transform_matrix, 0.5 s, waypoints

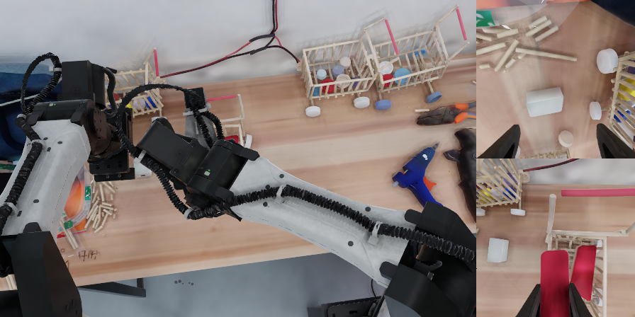R 308 50 137, 55 2 -83, 3 -100 0, 26. L 353 195 76, 20 -11 -97, 98 -5 21, 77. Camera 53 24 816, 33 -4 -94, -13 -99 0
right matrix: 0.833 0.034 0.553 0.308 0.030 -0.999 0.017 0.050 0.553 0.002 -0.833 0.137; gripper: 0.026
left matrix: 0.075 0.977 0.200 0.353 0.992 -0.053 -0.113 0.195 -0.099 0.207 -0.973 0.076; gripper: 0.077

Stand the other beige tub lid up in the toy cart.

right matrix: 0.799 -0.088 0.596 0.315 -0.067 -0.996 -0.057 0.037 0.598 0.006 -0.801 0.147; gripper: 0.021
left matrix: 0.020 0.991 0.131 0.347 0.987 0.002 -0.163 0.189 -0.162 0.133 -0.978 0.072; gripper: 0.078
